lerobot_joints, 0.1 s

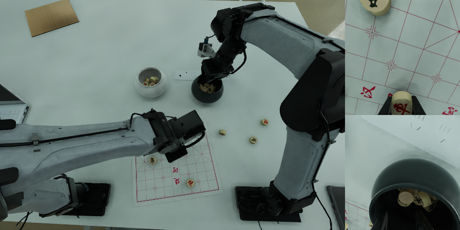R joints 19 128 114 -73 -13 -5, 408 -130 92, -5 24 -97, 39 -89 -23, 36. L joints -62 105 64 -39 0 0, 162 -7 27, 7 -15 -99, -89 -45 1, 25. Camera 58 -3 561, 40 1 -92, 2 -100 -1
{"right_j1.pos": 18.9, "right_j2.pos": 128.3, "right_j3.pos": 113.5, "right_j4.pos": -73.3, "right_j5.pos": -13.5, "right_j6.pos": -4.9, "right_grip.pos": 38, "left_j1.pos": -62.4, "left_j2.pos": 105.1, "left_j3.pos": 64.4, "left_j4.pos": -39.4, "left_j5.pos": 0.4, "left_j6.pos": 0.1, "left_grip.pos": 26}

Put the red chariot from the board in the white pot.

{"right_j1.pos": 17.3, "right_j2.pos": 113.8, "right_j3.pos": 99.9, "right_j4.pos": -68.9, "right_j5.pos": -12.4, "right_j6.pos": -4.2, "right_grip.pos": 39, "left_j1.pos": -55.0, "left_j2.pos": 102.3, "left_j3.pos": 71.0, "left_j4.pos": -46.8, "left_j5.pos": 2.5, "left_j6.pos": 2.9, "left_grip.pos": 15}
